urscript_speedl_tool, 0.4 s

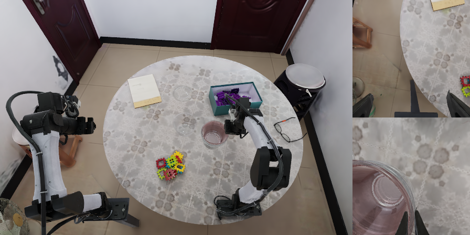R 258 853 484, -13 96 26, 99 14 -3, 7. L -397 661 401, 1 88 47, 100 -3 4, 92. Camera 980, -1 83 56, 100 2 0

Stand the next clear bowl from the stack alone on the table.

speedl(in_tool([0.040, -0.020, -0.137, 0.01, 0.01, 0.00]), a=5) # right
rq_move(255) # right
speedl(in_tool([0.000, 0.000, 0.000, 0.00, 0.00, 0.00]), a=5) # left
rq_move(0) # left
